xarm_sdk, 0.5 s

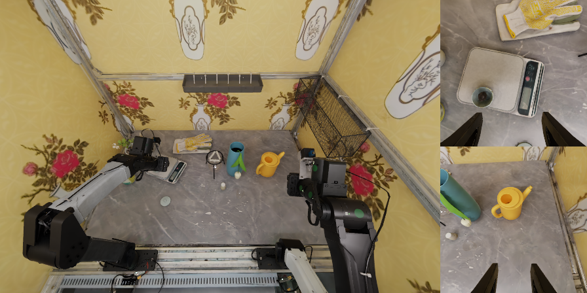R 212 -324 293, 70 -6 -71, -8 -100 0, 34. L 376 232 158, 55 -7 -83, -13 -99 0, 65. Camera -60 -59 800, 64 0 -77, -1 -100 -1
right.set_servo_cartesian([211.8, -323.6, 293.3, 179.9, -44.7, -4.5])
right.set_gripper_position(328)
left.set_servo_cartesian([375.7, 231.6, 158.1, 179.9, -33.9, -7.6])
left.set_gripper_position(626)

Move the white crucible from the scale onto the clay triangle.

right.set_servo_cartesian([211.7, -323.6, 293.4, 179.9, -44.8, -4.4])
right.set_gripper_position(324)
left.set_servo_cartesian([360.1, 291.4, 125.9, 180.5, -33.8, -2.2])
left.set_gripper_position(634)
